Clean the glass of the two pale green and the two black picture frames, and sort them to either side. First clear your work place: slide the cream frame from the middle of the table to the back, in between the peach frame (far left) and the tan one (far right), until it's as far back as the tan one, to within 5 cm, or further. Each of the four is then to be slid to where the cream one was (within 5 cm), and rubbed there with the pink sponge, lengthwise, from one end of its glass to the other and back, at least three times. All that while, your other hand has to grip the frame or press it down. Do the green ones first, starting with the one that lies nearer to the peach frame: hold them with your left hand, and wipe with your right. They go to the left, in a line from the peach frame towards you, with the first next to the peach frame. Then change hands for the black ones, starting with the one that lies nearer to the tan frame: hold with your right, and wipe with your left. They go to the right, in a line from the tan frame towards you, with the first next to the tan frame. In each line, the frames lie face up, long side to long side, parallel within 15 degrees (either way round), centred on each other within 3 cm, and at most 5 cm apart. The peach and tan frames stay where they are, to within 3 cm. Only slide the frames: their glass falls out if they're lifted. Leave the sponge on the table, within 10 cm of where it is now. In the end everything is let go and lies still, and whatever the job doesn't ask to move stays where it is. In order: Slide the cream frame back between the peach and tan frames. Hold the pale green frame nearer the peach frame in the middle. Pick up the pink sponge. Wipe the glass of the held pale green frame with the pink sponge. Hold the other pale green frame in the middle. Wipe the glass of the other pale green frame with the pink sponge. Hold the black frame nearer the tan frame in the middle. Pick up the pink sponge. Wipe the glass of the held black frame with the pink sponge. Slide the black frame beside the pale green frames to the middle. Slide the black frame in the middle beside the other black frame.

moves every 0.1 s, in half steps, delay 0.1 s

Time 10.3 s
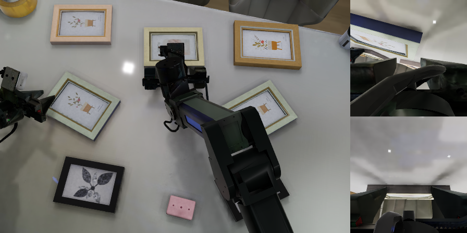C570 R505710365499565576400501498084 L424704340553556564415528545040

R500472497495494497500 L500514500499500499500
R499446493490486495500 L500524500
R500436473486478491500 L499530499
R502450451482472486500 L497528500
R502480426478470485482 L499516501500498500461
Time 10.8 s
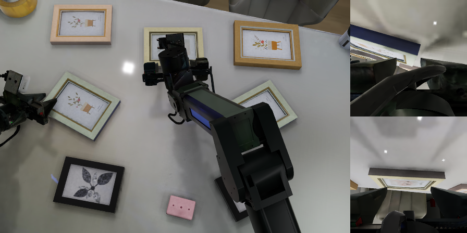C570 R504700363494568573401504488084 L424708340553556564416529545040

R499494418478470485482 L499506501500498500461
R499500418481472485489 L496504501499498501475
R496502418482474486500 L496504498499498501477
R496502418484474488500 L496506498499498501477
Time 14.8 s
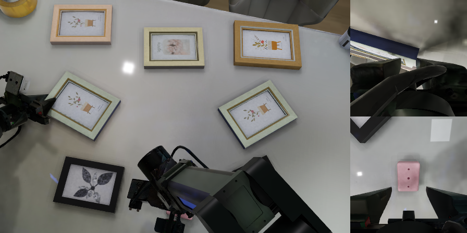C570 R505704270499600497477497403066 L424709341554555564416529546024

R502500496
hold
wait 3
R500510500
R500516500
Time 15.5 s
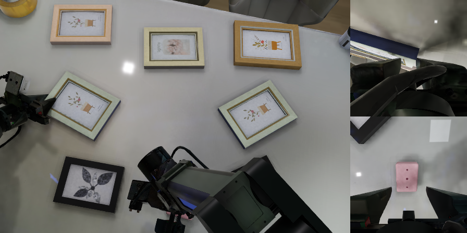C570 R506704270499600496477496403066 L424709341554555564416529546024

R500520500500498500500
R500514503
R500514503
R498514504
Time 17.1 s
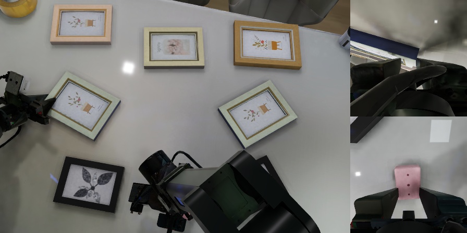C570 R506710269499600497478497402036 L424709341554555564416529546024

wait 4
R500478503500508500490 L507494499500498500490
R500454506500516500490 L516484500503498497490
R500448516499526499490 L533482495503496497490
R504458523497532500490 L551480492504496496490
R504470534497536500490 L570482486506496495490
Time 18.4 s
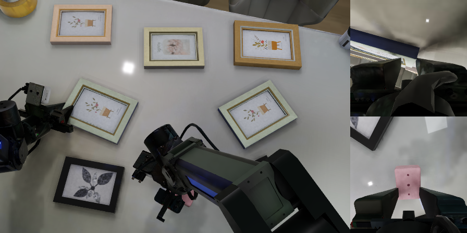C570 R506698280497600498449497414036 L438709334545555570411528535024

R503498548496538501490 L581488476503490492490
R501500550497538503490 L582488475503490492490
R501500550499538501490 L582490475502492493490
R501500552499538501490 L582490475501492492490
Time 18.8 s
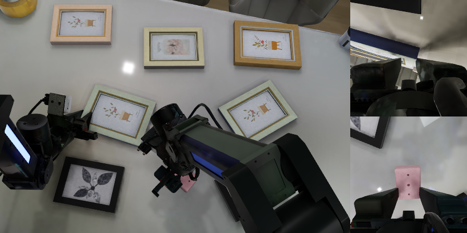C570 R507698289496600497430495428036 L450709330538554575408528526023

R503502551499538501490 L584490474501492492490
R503502551497540500490 L582490472501492492490
R503502551497538500490 L584490471501492492490
R503502551499538501490 L582490472501492492490
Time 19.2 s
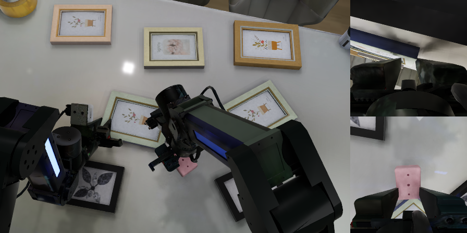C570 R507698299495600498416494446036 L463708325531554578406528518023

R504504550499538501490 L584490471501492492490
R504504550499540501490 L582490472501492492490
R503506551497540500490 L582492472501492492490
R503510548497538500490 L578492474499490493490
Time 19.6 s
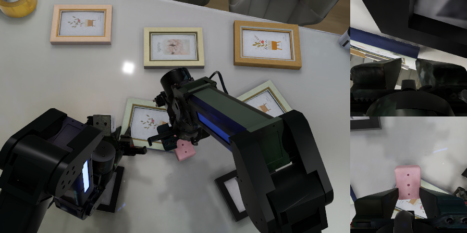C570 R508699309493600499406493467036 L476708319524554581405528510023

R504512544497538500490 L572494473498490494490
R503508527497526500490 L551494482498496494490
R503512527500526500490 L535498482496498496490
R501518528500528500490 L526498485496496498490
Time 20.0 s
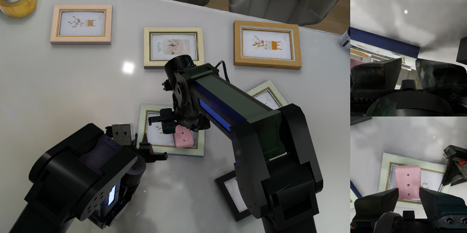C570 R509700316493600499401493486036 L485708315518554582404528502022

R501518526500524500490 L526500485
R502508514499512499490 L523500490
R498502507 L519500494495506497490
L516502494495506497514
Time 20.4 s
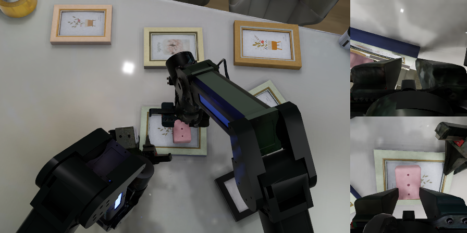C570 R509702320492600499400492497036 L486708314514554583404527498022

L517502495496508496506
L517506495497508497505
L516506497499506499500
R500510503501506499490 L516504497499506499472
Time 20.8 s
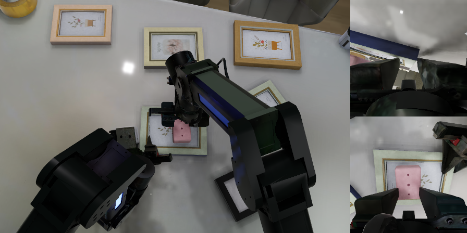C570 R508702320492600499400492497035 L486709314513555582404527498029

R501514504501508499490 L514502495497506497472
R501518504501510499490 L513504494496508498476
R502518506500508500490 L513504494496508498476
R502518506501508499490 L513504494496508498476
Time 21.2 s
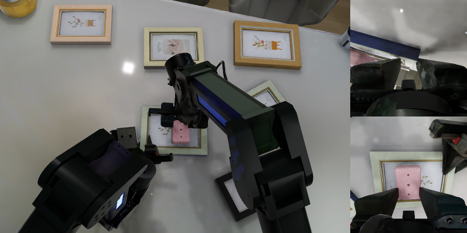C570 R508705320492600499400492502035 L487709314513554583404527498025

R504516507501508499490 L512502495496506498490
R504512507501508499490 L512502495496506498490
R502506506 L512502495497506497490
R502504506 L512502495499506499490
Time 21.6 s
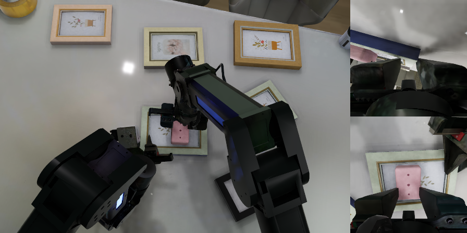C570 R508707320492600499400492506035 L487709314513555583404527498025

R504504504 L512502495499506499490
R504502504 L509502495
R504502504 L509502495
R503504503 L507502496
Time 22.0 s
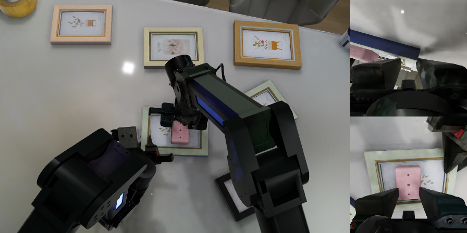C570 R508707320493600499400493506035 L487709314515555582404527499025

R503502503 L506502498
L503502497
L503502497
L503502497
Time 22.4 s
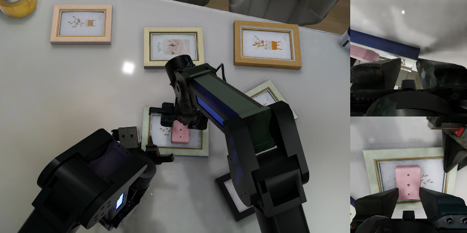C570 R509707321493600499400493507035 L488709314515555582404527500024

L503502497
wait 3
R494502500500504500490
R489504502500510500490
R464502502500508500490
R440502502
R425502500
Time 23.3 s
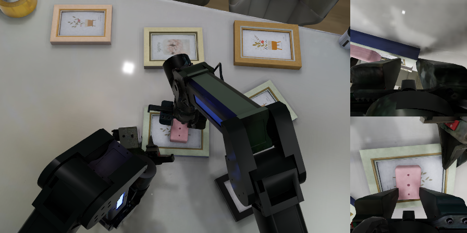C570 R507707322495600500401495511035 L488709314515555582404527500024

R418504495498500507490
R434506489495500507490
R450506486494500505490
R483506483494500505490
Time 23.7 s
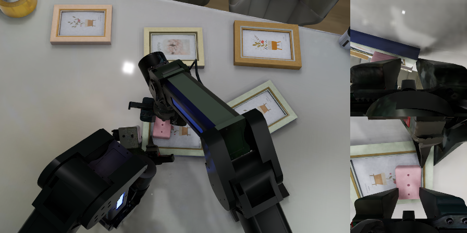C570 R497707324496600503401495511035 L488709314515555582404527500024

R508502485495500507490
R536502484495500507490
R563504484493498504490
R567504488 L496502501
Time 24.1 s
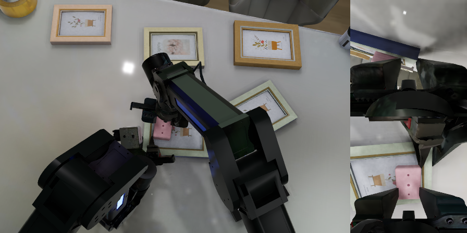C570 R499707323491600502401491512035 L489709313518555582404528502024

R573504492 L487502503
R579504489 L487502503500494503490
R573504489 L487502503500494503490
R561504491 L487502503
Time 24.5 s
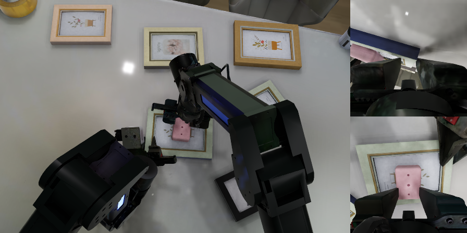C570 R511707322491600501401491512035 L490709313519555581404529503024

R549504492 L487502503
R515504492 L487502503
R489506494 L487502503
R456504493 L487502503
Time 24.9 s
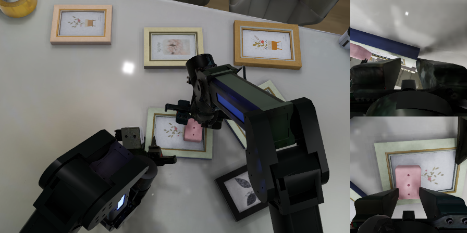C570 R517707322491600501401491512035 L490709313519555581404529503024

R427502493 L487502503
R424502493 L486502502
R416504489497500505490 L486502502
R413506489495500507490 L487502503
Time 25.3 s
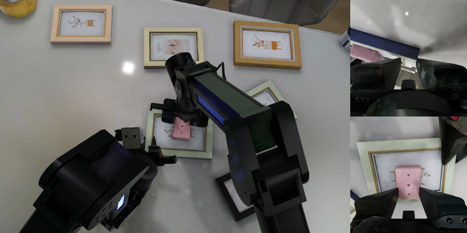C570 R508707323495600502401495511035 L490709313519555581404529503024

R423506488494500505490 L487502503
R431506486495500507490 L487502503
R441506485494500505490 L487502503
R474504486494500505490 L487502503
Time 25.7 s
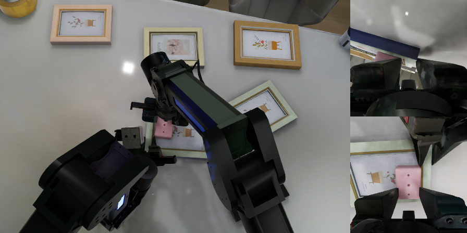C570 R498707324496600503401496511035 L490709313519555581404529503024

R497502484495500510490 L487502503
R526502485495498510490 L487502503
R552504483494498508490 L487502503
R563504484493498501490 L486502502
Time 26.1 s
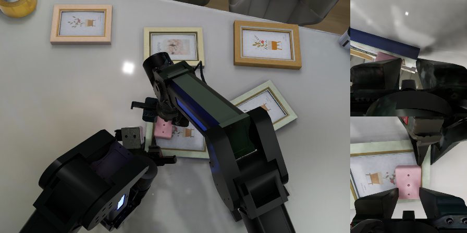C570 R499707323492600503401492512035 L490709313519555581404529503024

R573504489 L486502502
R580506488496496496490 L487502503
R573504489 L487500503
R561504491 L487502503
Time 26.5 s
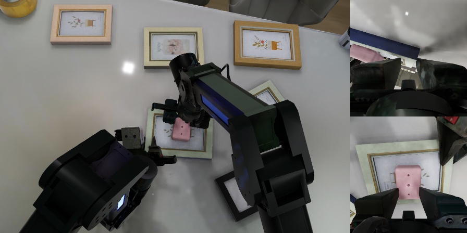C570 R511707322491600501401491512035 L490709313519555581404529503024

R550504490 L487502503
R516504491 L487502503
R489504494 L487502503
R455504492 L487502503
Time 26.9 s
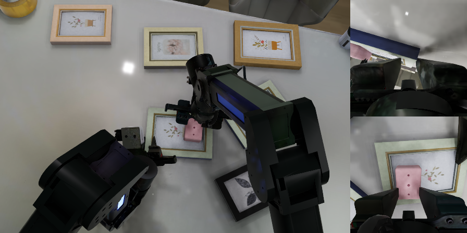C570 R517707322491600501401491512035 L490709313519555581404529503024

R427502493 L487502503
R424502493 L487502503
R416504489497500505490 L487502503
R411506488495500507490 L486502502
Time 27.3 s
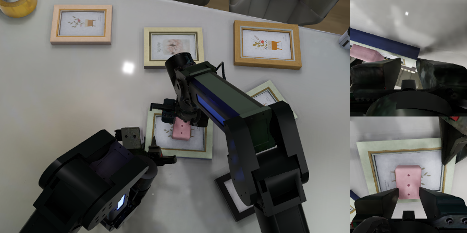C570 R508707323495600502401495511035 L490709313519555581404529503024

R423504488494500505490 L486502502
R430506487495500507490 L487502503
R441506485494500505490 L487502503
R475504484493500507490 L487502503
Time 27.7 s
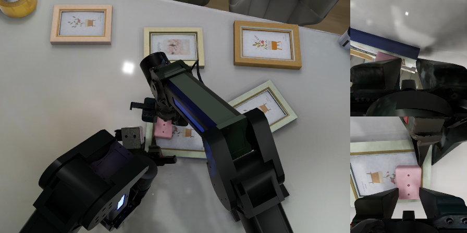C570 R498707324496600503401496511035 L490709313519555581404529503024

R497502484495500510490 L487502503
R525502483495498510490 L487502503
R553504482494498508490 L487502503
R563504484493498501490 L487502503
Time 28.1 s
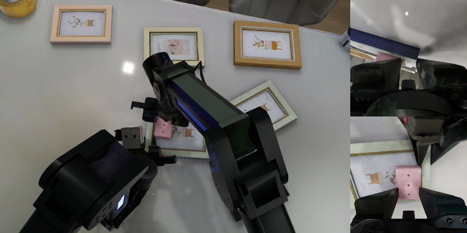C570 R499707323492600503401492512035 L490709313519555581404529503024

R573504489 L487502503
R580504488496496496490 L486502502
R573504489 L486502502
R561504491 L487502503
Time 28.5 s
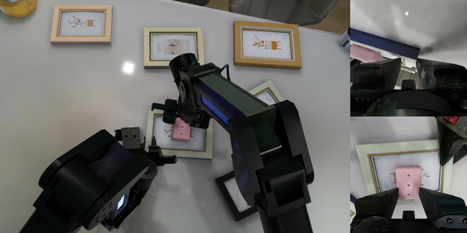C570 R511707322491600501401491512035 L490709313519555581404529503024

R547504490 L487502503
R516504491 L487502503
R489504494 L487502503
R455504494 L487502503
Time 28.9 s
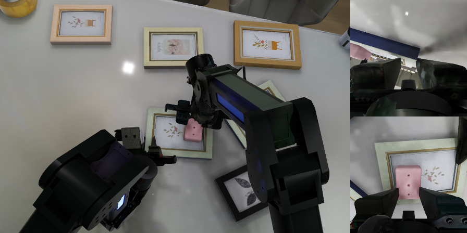C570 R517707322491600501401491512035 L490709313519555581404529503024

R427504493 L487502503
R423502491 L487502503
R416502489495500507490 L487502503
R413504489495500507490 L487502503
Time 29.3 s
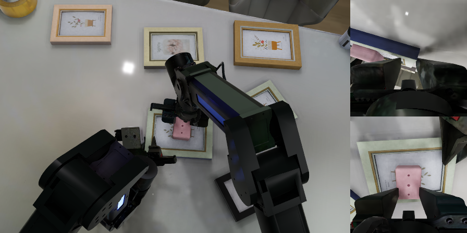C570 R508707323496600502401495511035 L490709313519555581404529503024

R421506487495500507490 L486502502
R431506486495500507490 L486502502
R441506485494500505490 L487502503
R475504484494500505490 L487502503
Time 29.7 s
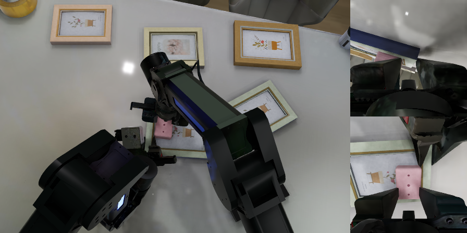C570 R498707324496600503401496511035 L490709313519555581404529503024

R497500484494498508490 L487500503
R526502485495498510490 L487502503
R553504482494498508490 L487502503
R563504484493498501490 L487502503
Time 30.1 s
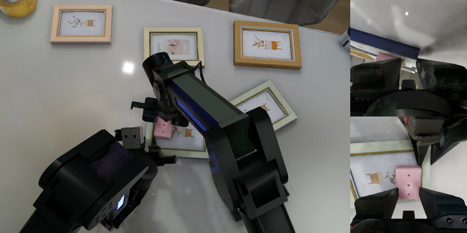C570 R499707323492600503401492512035 L490709313519555581404529503024

R573504489495498497490 L487502503
R580504488496498496490 L487502503
R573504489 L487502503
R560504489 L487502503
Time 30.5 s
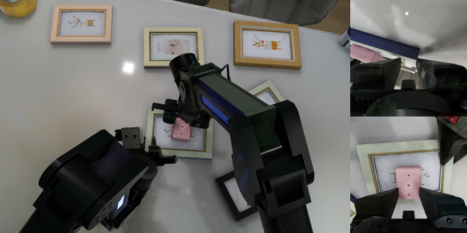C570 R512707322491600502401491513035 L490709313519555581404529503024

R547504490 L486502502
R525486492 L486502502
R509470492 L487502503
R513444491 L487502503
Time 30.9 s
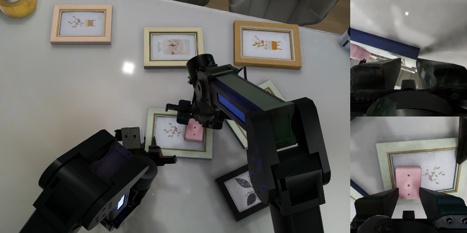C570 R518706322492600501401492513035 L490709313519555581404529503024

R522424491 L487500503
R522444494 L487500503
R512474492 L487502503
R499496487496496501490 L487502503
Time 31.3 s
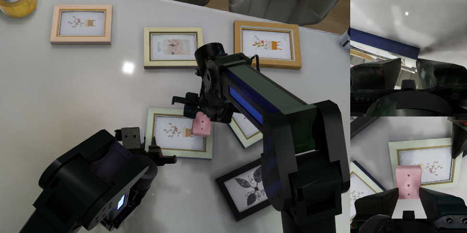C570 R522697322493600502401493513035 L490709313519555581404529503024

R494496490 L487502503
R495496491 L487502503
R495494494 L487502503
R495494497 L487502503
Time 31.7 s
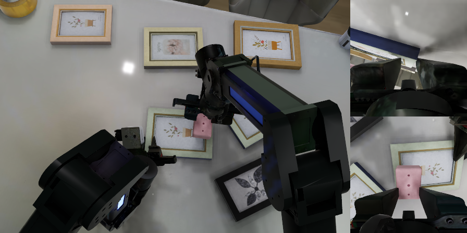C570 R522697321493600501401493512035 L490709313519555581404529503024

R496494498 L487502503
R497496500 L487502503
L487502503
L487502503
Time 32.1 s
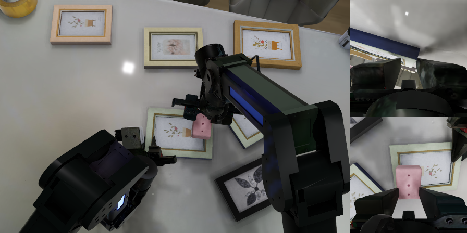C570 R521696321492600501401492511035 L490709313519555581404529503024

L487502503
L487502503
R521500508500496497490 L481492512503494503490
R542500517502490496490 L476484518505492506490
R559500525503486495490 L460482530507492505490
R565502528505486493490 L442482540511488503490
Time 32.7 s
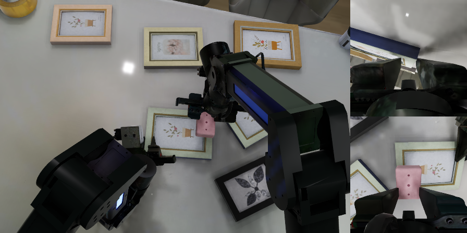C570 R525696322493600501401493507035 L490709314520556580404529503024

R562504525505484493490 L423482549511486503490
R559504525505484493490 L415484549510486505490
R561502526503484492490 L415484549510488505490
R561502526505482490490 L414484547510488505490
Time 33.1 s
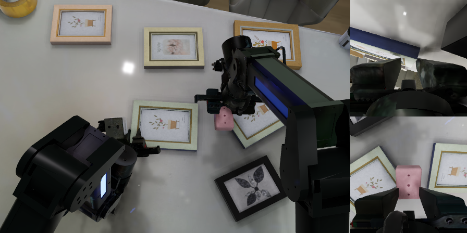C570 R536696327496600503400496498035 L479709319517556581404529501024

R561502526505482493490 L414484547510488505490
R561502526505484493490 L414484547510488505490
R561502526505484493490 L414484547508488506490
R561502523505484493490 L414484547508488506490
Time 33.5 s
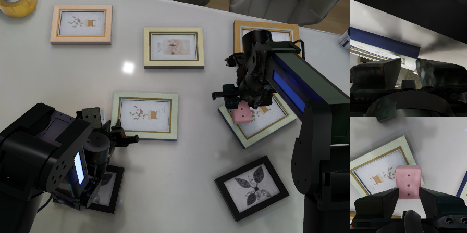C570 R547696332499600506401500488035 L466709325516555582404529499024

R559502525505484493490 L413484550508488506490
R561502526505484493490 L413486550508488506490
R561502526503484492490 L415486552508488506490
R559502525502484493490 L416486550507488507490
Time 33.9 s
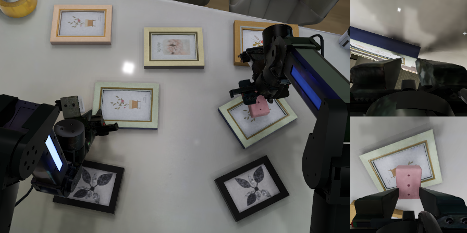C570 R558696336502600509402504478035 L453708333514555582404529497023

R558504523503484495490 L416486553507490507490
R560504522503484495490 L417486555508490509490
R561504523505482493490 L419488556508488509490
R559504525505482493490 L420488558507488507490
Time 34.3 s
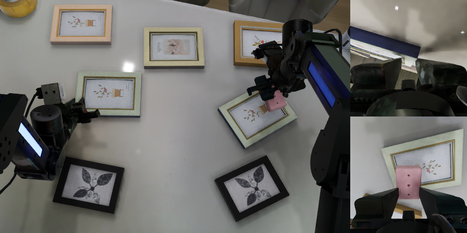C570 R568696341504599511405507469035 L441708341512555583404528495023

R558504523503484495490 L422488556507490507490
R551506521503484495490 L426488552505490509490
R536506513502488496490 L442490540505490509490
R529508512502490496490 L450490537504490507490
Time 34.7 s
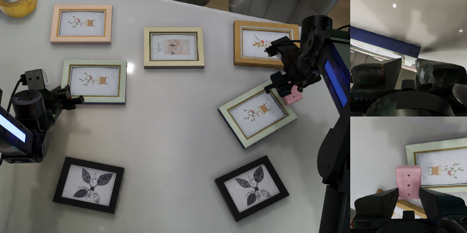C570 R578696345507599514409512460035 L431708349511555583404528494022

R526510511503490497490 L455490534504492507490
R529512512503492497490 L454492530504492507490
R526510511503494497490 L454492527504490507490
R516506509 L462492520504490507490
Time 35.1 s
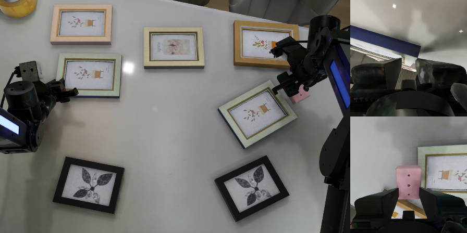C570 R583697347508598516412514455035 L428708354511555583404528494022

R508510506501494499490 L465492515502490509490
R510514505501494499490 L467494514501490507490
R512516505501494499490 L465494515501490507490
R514516506503494497490 L464494513501490507490
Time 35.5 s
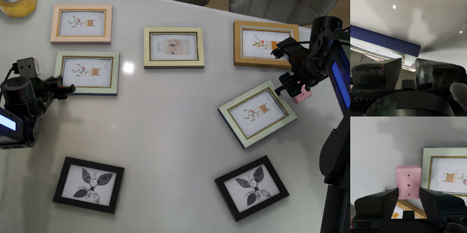C570 R585699348508598516414515452035 L426708356512556582404528494022

R514514509503494497490 L464496513501490507490
R509512508 L465496512501490507490
R505510503 L468494509502490509490
R504504504 L471496507502490509490
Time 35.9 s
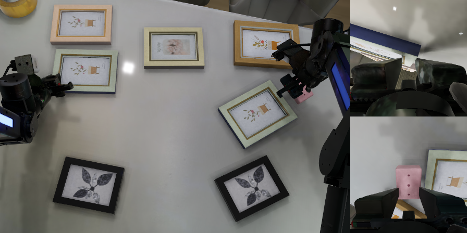C570 R586701348509598517416516449035 L425708357512557581404529495022

R504502504 L471494507504490507490
R503504503 L471494507504490507490
R504504502 L471494507504490507490
R503502500 L473496505502490509490
